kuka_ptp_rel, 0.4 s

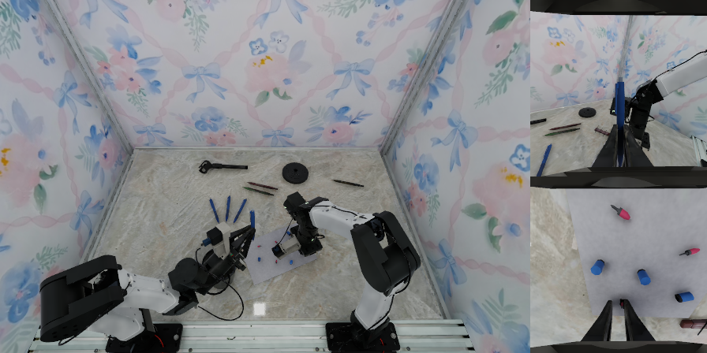R joints 29 102 61 -50 0 -84, 256 -162 20, -2 -1 -100, 92 40 -3, 17. L joints -62 82 15 82 -17 -6, 215 10 238, 69 -68 24, -72 -67 19, 9. Camera -126 -18 888, 63 -1 -78, -1 -100 1

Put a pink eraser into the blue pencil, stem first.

R: PTP_REL {A1 -0.02, A2 0.24, A3 -0.43, A4 0.68, A5 -0.01, A6 -0.03}
R: GRIP(18.2)
L: GRIP(0.0)
